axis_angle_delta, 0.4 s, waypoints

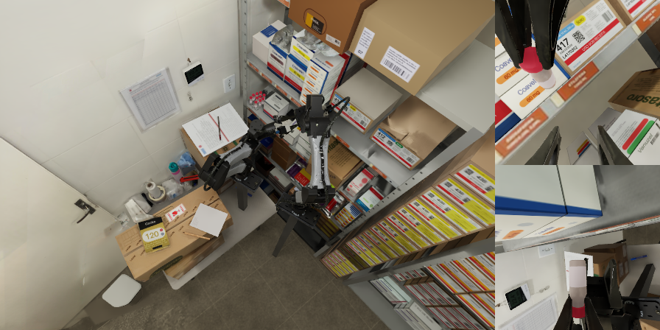R 233 20 391, 50 48 -72, -35 -65 -67, 13. L 254 39 314, 72 -66 23, -40 -65 -64, 38. Camera -493 -194 1407, 37 24 -90, 55 -84 0

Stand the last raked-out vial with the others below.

right position: 0.0 0.0 0.0; rotation: -0.88 0.43 -0.19 0.5; gripper: 0.7
left position: -1.4 0.5 4.9; rotation: -0.17 -0.98 0.11 10.9; gripper: 3.9
